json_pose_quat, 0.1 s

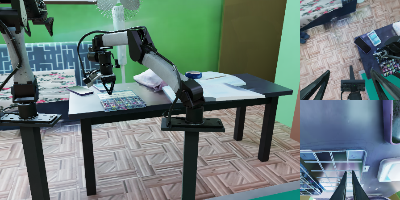R 319 67 18, 3 -8 -100, 92 38 0, 10. L 273 355 296, 45 -2 -89, 1 -100 3, 92. Camera -906 -213 393, 95 7 -32, 7 -100 0
{"right": {"position": [0.319, 0.067, 0.018], "rotation": [0.034, 0.555, 0.831, -0.025], "gripper": 0.010}, "left": {"position": [0.273, 0.355, 0.296], "rotation": [0.011, 0.973, 0.009, 0.230], "gripper": 0.092}}

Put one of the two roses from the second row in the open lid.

{"right": {"position": [0.315, 0.073, 0.017], "rotation": [0.024, 0.551, 0.834, -0.025], "gripper": 0.026}}
